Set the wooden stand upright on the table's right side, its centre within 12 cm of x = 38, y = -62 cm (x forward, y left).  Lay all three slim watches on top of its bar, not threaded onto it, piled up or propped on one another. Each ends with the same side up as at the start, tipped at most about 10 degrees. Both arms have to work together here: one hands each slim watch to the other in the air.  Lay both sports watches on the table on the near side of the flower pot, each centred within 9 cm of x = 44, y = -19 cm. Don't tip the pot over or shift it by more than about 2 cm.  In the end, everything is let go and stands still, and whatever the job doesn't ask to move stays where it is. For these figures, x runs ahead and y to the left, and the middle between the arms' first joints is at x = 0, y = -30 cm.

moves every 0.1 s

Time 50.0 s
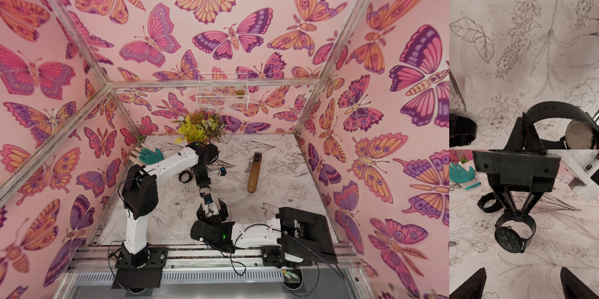C550 R478669314475544587596496529081 L470673335502599485526485405007

R494486501503501504500 L500495503
R495486501503501503500 L500496503
R495486501503501503500 L500496504
R495486501503501503500 L500496504
R495486501503501503500 L500496504
R495486501503501503500 L500496504
R495488501502501503500 L500496504
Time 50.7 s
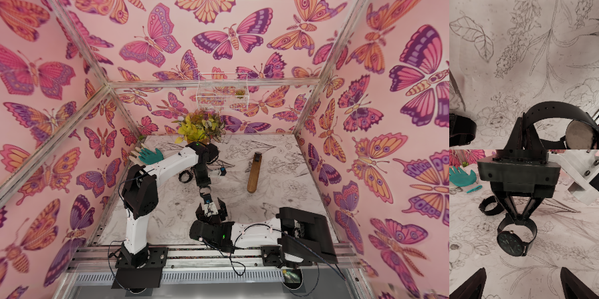C550 R477667314475542587596497529081 L470673335502599485526485405007

R497491500 L500496504
R499495500 L500497503
R500497500 L499498502
R500497500 L498499501
R500497500
R500497500
R500497500
R500497500 L499500502
R500497500
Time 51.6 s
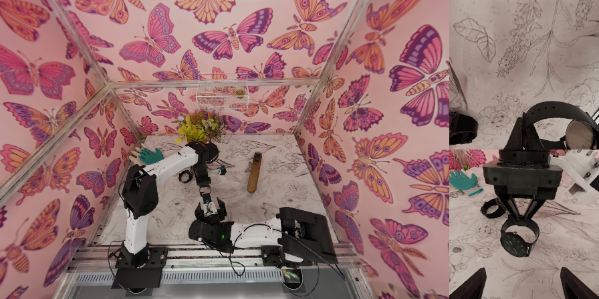C550 R476666314475541588596497528081 L470672335503599486527485405007

R500497500
R500498500
hold
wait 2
R497504509
R494507519500501500500
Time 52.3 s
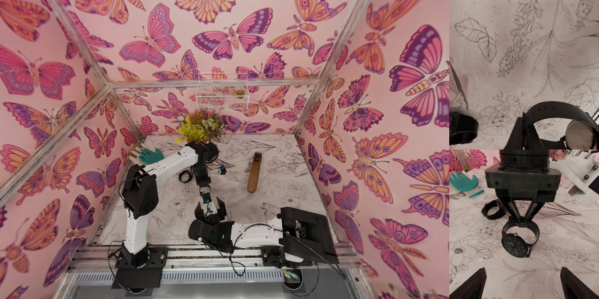C550 R476665315475540588596498528081 L470672336503599486527485405007

R490509525
R488513527499501499500
R488514521
R489512513
R491512511498498500500
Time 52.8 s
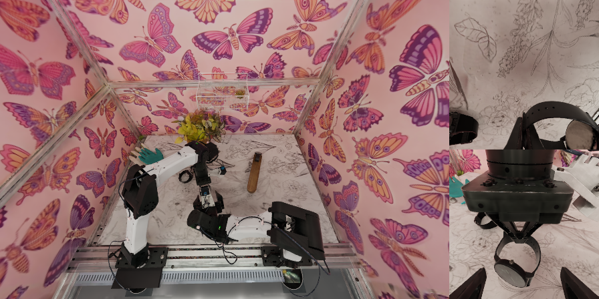C550 R474666323478539589597498525081 L470672336503599486527485405007

R491512510
R491513511
R492513511
R493513511497499500500
R493513511
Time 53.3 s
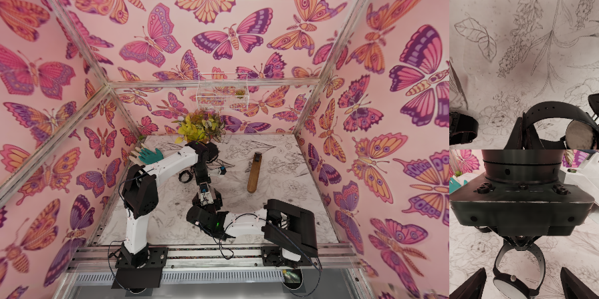C550 R472667326479539590597498524081 L470672336503599486527485405007

R493513510
R494513507498498499500
R495513504498498499500
R496512503498498499500
R496511502498498499500
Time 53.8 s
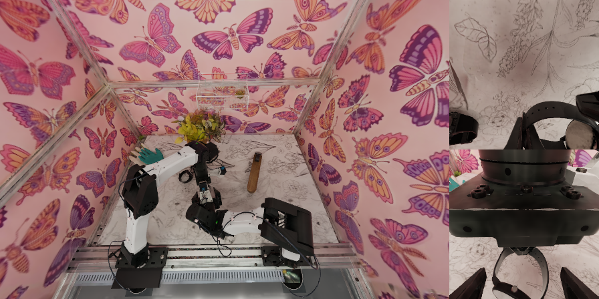C550 R472667328479539590597498523081 L470672336503599486527485405007

R496511502498498499500
R496511502498498500500
R496511502498498500500
R497511502497498499500
R497511502497498499500
R497512502497498499500
R497512502497498499500
R498512502497498499500
R498512502497498499500
R498512502497498499500
R498512502498498499500
R498512502498498499500
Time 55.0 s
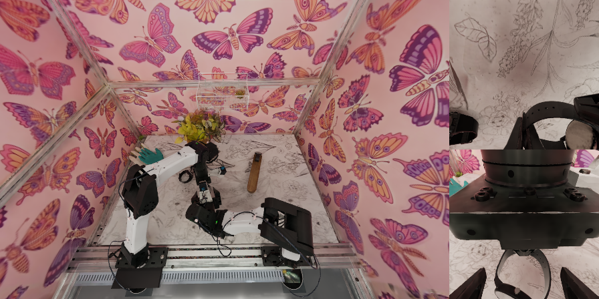C550 R471667328478539589597499524081 L470672336503599486527485405007

R498511502
R499510502
R499510502
R500510502
R500510501
R500510501
R500510501
R500510501
R500510501
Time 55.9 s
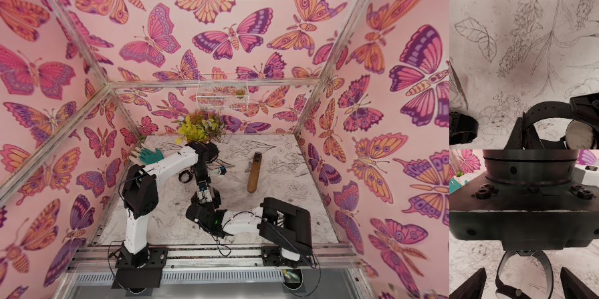C550 R471668328478540589597499525081 L470672336503599486527485405007

R500509501
R501507501
R501504500
R501503500
R502503499
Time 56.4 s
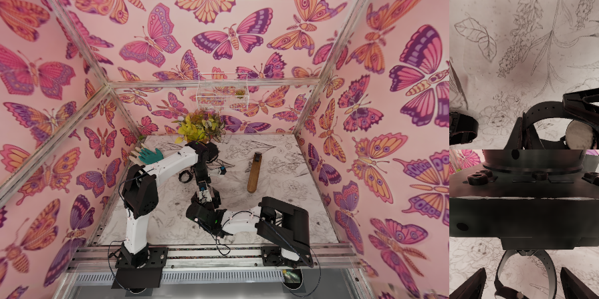C550 R470669328477540589597499525081 L470672336503599486527485405007

R502503499
R502503500499500499472
R502503499499500499472
R502503499499500499484
R501503499499500499495
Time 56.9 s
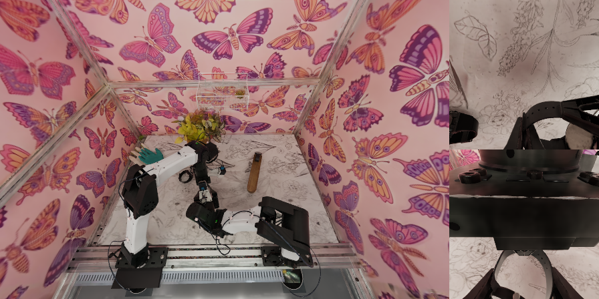C550 R471669328478541589597498525059 L469672336502599486527485405007

R501503499499500499495
R501503499499500499495
R501503499499500499505
R501502499
R501502499
R501502499
R501502499
R501502499
R501502499
R501502499
R500502499
R500502499
R500502499
R500502499
hold
R500502499
R500502499
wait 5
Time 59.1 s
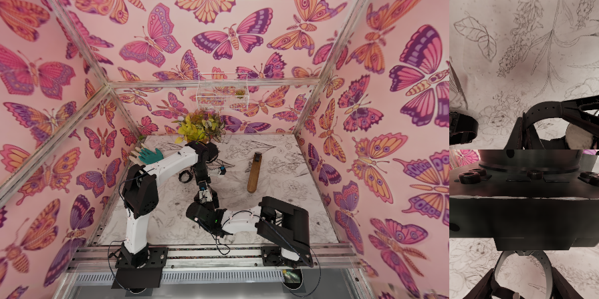C550 R471669328478541589597498525059 L469672336502599485527485405007

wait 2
R500501499500500500490 L500499500501499500536
L500499500501499500536
L499499499500500500526
R500494502502501502490 L498499498
R499491503503501504490 L497499497
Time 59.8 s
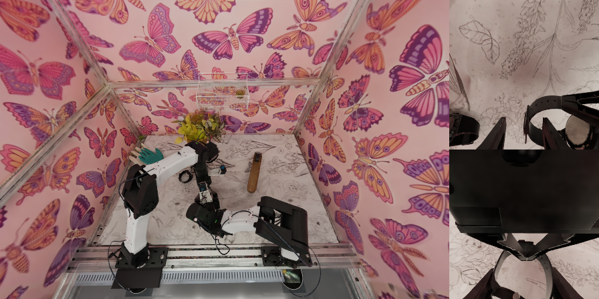C550 R471672328479544587597495526059 L470672336504599487528486405041

R499491503503501504490 L497499497
R498491502503501504490 L497499497
R499493500503501504490 L497492500
R499496498503501504490 L496485503
R500499499503501504490 L496480503
R499502499503501504490 L493482500497501502500
R506497489503502504490 L468494489495487505500
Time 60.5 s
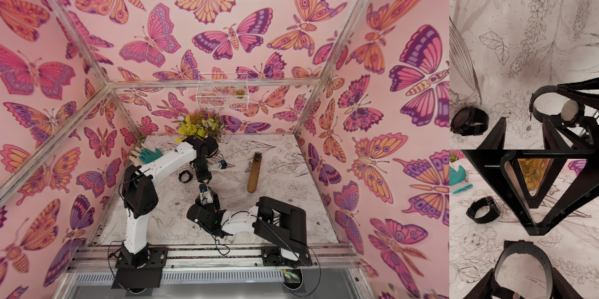C550 R472674327479545587596495526059 L471665339506599491529489405041

R511490478503503504490 L445503481494474507500
R530477481504508504490 L426506475495463508500
R548462492505513505490 L425498480500457506500
R562453505506518506490 L430496486504456505500
R569454511506520504490 L433500487503456506500
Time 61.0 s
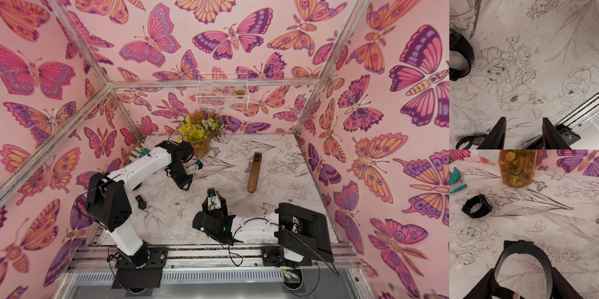C550 R483668321483545588598498520059 L444666330506599487569487429041

R572462516506521501490 L434505487501456507500
R574469519505521499490 L436507486500456507500
R573476525505520498490 L438507486500456507500
R571480530505520498490 L439506485500456507500
R567485535505518498490 L441506486499456507500
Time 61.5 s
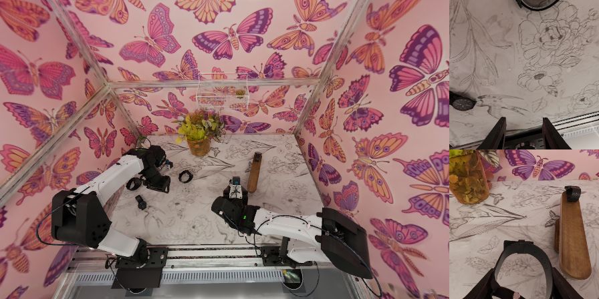C550 R510660330506544590600499494059 L419667326507599491598491480041

R561487538504516498490 L443507485498456507500
R553489540504513499490 L444508485498456507500
R546488542505511500490 L445508484497456506500
R535491542505508501490 L445508484497457506500
R527495542505505501490 L445509484497457506500
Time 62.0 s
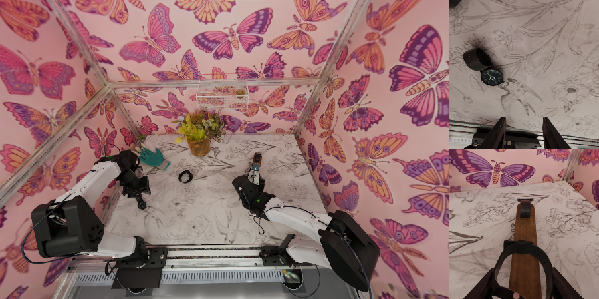C550 R533660346527544585596496472059 L397669322508600494592495538041

R516502540505501501490 L453519487497464506500
R508503540506498502490 L460528492497471505500
R501496529508497502490 L476524495497483504500
R497488519508497502490 L487518496496492503500
R495482511509497503490 L494510495497497503500
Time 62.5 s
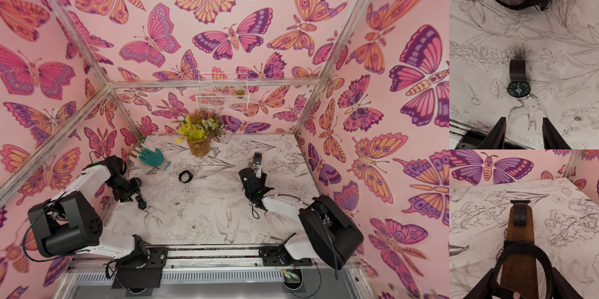C550 R537666355527546585596495472059 L386674321507600497577497564041

R497483508508499502490 L496507493496499503500
R499484507507500502490 L497507492496499502500
R500485506507500501490 L497507491495499502500
R500486505506500501490 L497507490495500502500
R501486505506500501490 L498507490495500502500
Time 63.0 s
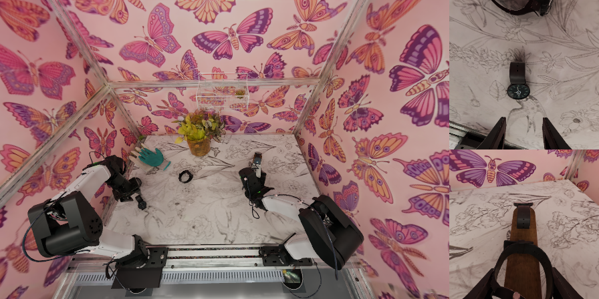C550 R536665356526545585596496473059 L386674322506600498577497564041

R501486505506500501490 L498507490495500502500
R501486505506500501490 L498507490495500502500
R501486505506501501490 L498507490495500502500
R501486505506501501490 L498507490495500502500
R502486505506501501490 L498506491496500501500
